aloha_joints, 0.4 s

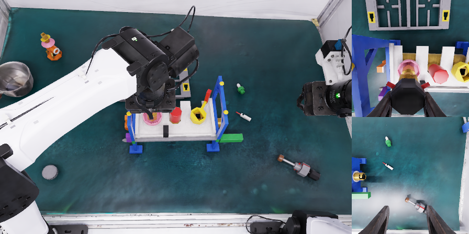R joints -3 71 75 -70 -1 -5, 272 -317 226, 41 0 -91, 0 -100 0, 54. L joints -47 107 102 -75 -11 -47, 289 48 177, 25 1 -97, 3 -100 0, 39. Camera -14 21 724, 44 -5 -90, -2 -100 5
[-0.812, 1.874, 1.777, -1.310, -0.191, -0.824, 0.42, -0.049, 1.241, 1.310, -1.226, -0.020, -0.088, 0.58]

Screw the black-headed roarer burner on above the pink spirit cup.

[-0.780, 1.815, 1.699, -1.229, -0.124, -0.461, 0.01, -0.049, 1.241, 1.310, -1.226, -0.020, -0.088, 0.58]
